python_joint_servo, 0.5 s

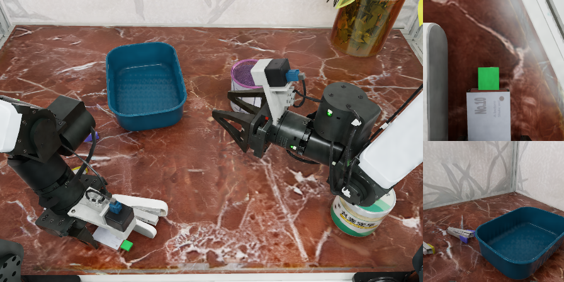R joints 39 97 17 79 -19 0, 262 -17 160, 51 86 -1, 86 -51 -1, 50. L joints -22 72 25 -46 22 94, 107 195 16, -18 -34 -93, -90 43 2, 38. Camera -164 24 571, 65 -2 -76, -1 -100 2
right.servo_j([0.688, 1.698, 0.297, 1.375, -0.339, 0.003])
right.gripper.move(0.050)
left.servo_j([-0.379, 1.248, 0.445, -0.805, 0.384, 1.640])
left.gripper.move(0.038)

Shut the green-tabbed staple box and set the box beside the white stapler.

left.servo_j([-0.305, 1.189, 0.533, -0.985, 0.377, 1.717])
left.gripper.move(0.037)
